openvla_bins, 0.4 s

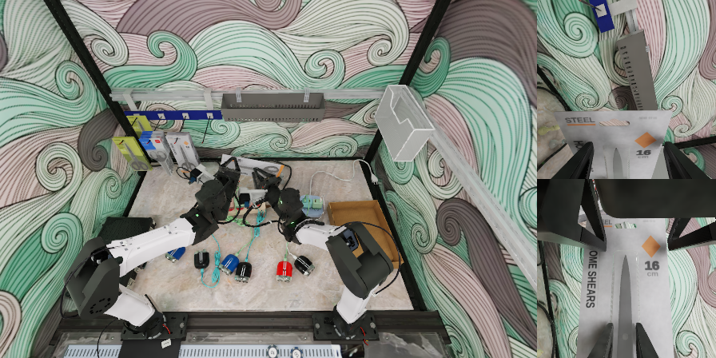R -44 -23 799, -58 -73 38, 27 -61 -75, 19. L -123 -42 770, 12 -76 63, 27 -59 -76, 63. Camera 883, -1 -64 -77

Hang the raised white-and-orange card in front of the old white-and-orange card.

128 128 128 128 128 128 36 128 128 129 127 128 128 119
